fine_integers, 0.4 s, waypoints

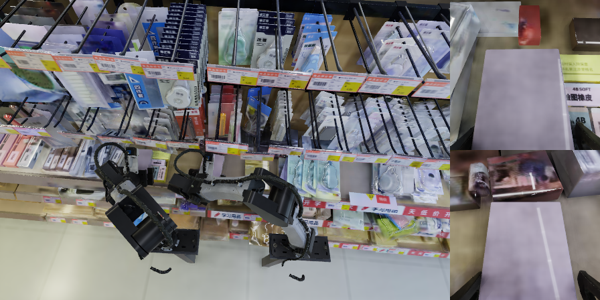R 248 103 35, 72 -14 -68, -17 -99 3, 93. L 250 376 37, 71 0 -70, 1 -100 1, 92. Camera -126 40 924, 48 1 -88, 5 -100 1
24812,10306,3505,27900,-2172,12159,9320,25048,37576,3744,28927,260,12162,9238

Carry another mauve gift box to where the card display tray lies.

25397,10434,1731,28178,-2324,12242,9320,25359,37711,4118,28821,173,12450,9320
